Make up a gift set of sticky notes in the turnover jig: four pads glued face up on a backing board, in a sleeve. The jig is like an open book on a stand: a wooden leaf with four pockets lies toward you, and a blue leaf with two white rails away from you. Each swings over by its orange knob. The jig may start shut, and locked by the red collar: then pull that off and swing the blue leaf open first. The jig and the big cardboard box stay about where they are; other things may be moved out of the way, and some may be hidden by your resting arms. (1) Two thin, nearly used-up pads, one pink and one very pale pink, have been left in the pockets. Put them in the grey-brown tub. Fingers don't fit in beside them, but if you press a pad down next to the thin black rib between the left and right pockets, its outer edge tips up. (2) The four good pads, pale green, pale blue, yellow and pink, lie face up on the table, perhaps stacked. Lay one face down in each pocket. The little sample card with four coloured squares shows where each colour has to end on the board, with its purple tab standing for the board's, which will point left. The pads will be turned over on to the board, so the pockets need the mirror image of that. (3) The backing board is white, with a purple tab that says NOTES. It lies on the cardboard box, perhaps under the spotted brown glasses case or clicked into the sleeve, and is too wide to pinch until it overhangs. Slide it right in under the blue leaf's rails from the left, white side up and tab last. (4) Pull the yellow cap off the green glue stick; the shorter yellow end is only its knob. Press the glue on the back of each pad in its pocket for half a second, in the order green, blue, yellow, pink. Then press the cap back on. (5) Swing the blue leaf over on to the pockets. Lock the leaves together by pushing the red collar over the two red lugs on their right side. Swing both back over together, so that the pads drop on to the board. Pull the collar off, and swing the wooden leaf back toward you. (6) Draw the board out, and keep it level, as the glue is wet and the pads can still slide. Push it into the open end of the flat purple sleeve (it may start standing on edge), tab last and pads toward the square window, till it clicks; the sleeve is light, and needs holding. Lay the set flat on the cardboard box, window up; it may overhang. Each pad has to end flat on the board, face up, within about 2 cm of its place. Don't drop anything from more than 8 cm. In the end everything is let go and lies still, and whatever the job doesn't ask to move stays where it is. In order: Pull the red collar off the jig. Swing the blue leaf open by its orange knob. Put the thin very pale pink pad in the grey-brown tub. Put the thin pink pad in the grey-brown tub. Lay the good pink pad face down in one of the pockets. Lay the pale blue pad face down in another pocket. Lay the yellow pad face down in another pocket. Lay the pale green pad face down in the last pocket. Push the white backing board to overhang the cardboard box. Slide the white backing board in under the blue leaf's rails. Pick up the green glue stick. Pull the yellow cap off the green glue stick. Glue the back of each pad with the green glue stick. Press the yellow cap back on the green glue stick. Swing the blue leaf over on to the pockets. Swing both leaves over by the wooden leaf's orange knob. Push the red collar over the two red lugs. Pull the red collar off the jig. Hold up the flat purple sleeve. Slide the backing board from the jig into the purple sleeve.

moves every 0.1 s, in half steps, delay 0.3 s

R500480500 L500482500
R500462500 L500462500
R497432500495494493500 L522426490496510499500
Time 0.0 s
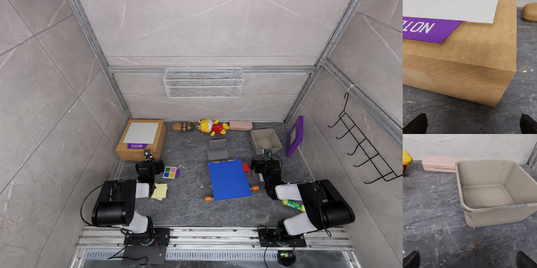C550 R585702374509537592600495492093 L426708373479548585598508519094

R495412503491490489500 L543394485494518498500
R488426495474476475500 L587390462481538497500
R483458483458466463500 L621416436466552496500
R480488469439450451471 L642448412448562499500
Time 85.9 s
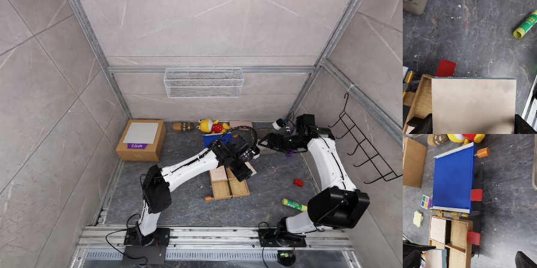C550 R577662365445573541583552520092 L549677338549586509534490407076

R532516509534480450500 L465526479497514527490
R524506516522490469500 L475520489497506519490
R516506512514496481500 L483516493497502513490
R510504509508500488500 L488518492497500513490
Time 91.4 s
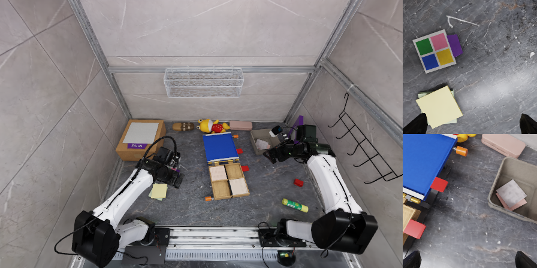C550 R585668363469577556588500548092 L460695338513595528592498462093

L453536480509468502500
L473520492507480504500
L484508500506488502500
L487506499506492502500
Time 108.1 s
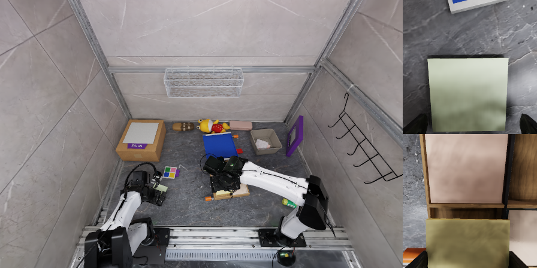C550 R524691327498598519599499513075 L439722328513595529594497465093

R499516510 L504502511
R499514507 L504502504
R499512504 L503502500
R499510501 L504502498
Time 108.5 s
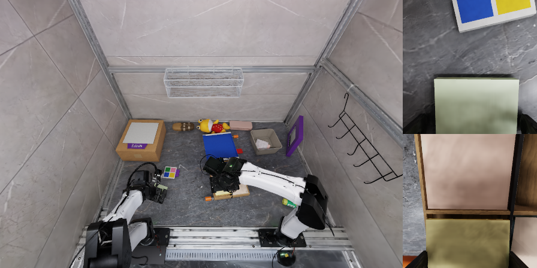C550 R523693328497598518599501513075 L439723333512593535594500466093

R499508501 L504502498
R499508501 L504502498499500499460
R499508501 L503502497499500499460
R499508501499500501519 L500502497499500499460
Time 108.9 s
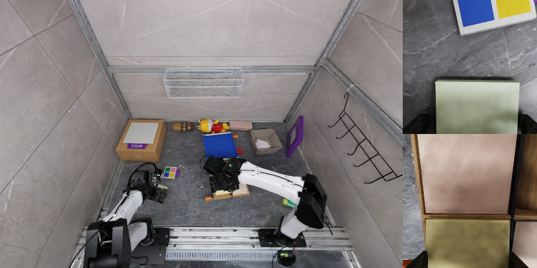C550 R524694328497598518599500513075 L439723333512593536594500467093

R499506501500500500519 L500502497499500499460
R500506503500500500517 L500492497499500499460
R504504498 L501480499
R505492497 L504446498497498497490
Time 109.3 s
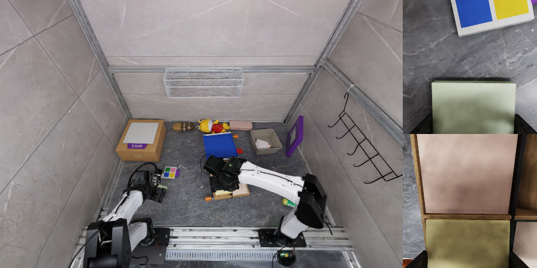C550 R523694329497598517599501513083 L439723333513593536594500467076

R504480496 L507412501498498496490
R501454499501502501500 L527390518496486478490
R499428501503504505500 L550392525491476462490
R491412516510514525500 L580410528474462439490
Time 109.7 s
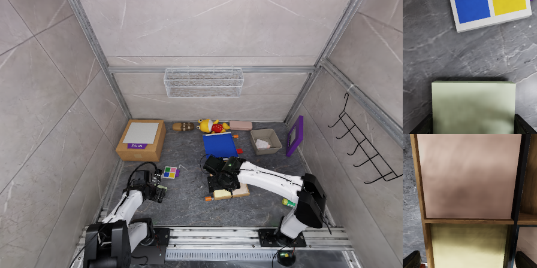C550 R523695329496598518599501513092 L440721333513593534595499467076

R489410528515524543500 L602424529463454424490
R484410539522536565500 L613424536453446418490
R472410550528542583500 L617418540448442414490
R457418558531542594500 L617412542441442416490
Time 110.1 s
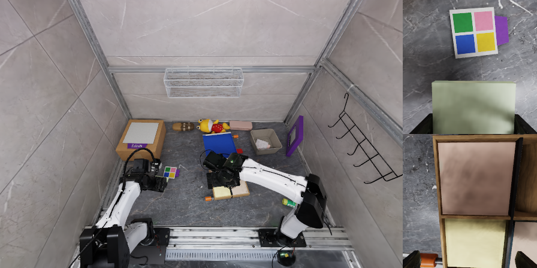C550 R521689331493598519599505512092 L444707338520592534596488476076

R445420569532540603500 L617410542436444419490
R435420576534536610500 L617410540426448424490
R431412581537532615500 L616408538420450427490
R430408582541526619500 L613406536412454433490
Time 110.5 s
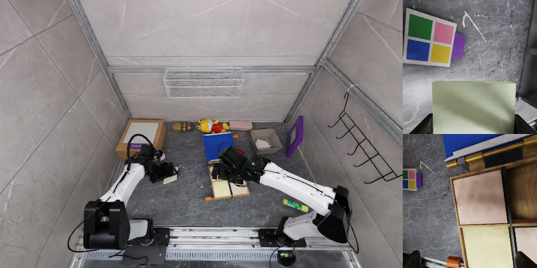C550 R522680337465587535592539494092 L461697346548585520585449514076

R430400582546522623500 L610406533407458436490
R434396578548514620500 L607404533402462442490
R439390575550510619500 L604404531396466445490
R451396561546504602500 L598406525395470450490
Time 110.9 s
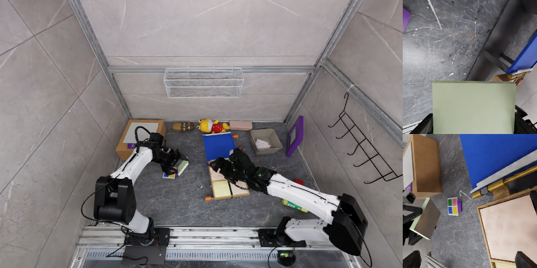C550 R517681347441560553564575486092 L478687355570572505558439554076

R464396543541502587500 L593406521394474454490
R477394523535498566500 L572420513411482464490
R485390508531498549500 L553432507429488472490
R492406501523496534500 L530448497451494480490
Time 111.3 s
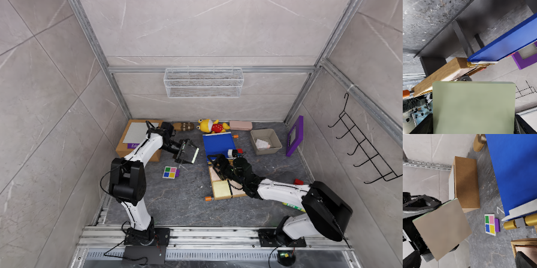C550 R511681356429530564532594492092 L492679362583556492537456582076

R496436499515498522500 L515458492468496485490
R497458497509498514500 L508466491479498487490
R497464497508498512500 L507470493487500488490
R497472497506498508500 L507472493491500489490
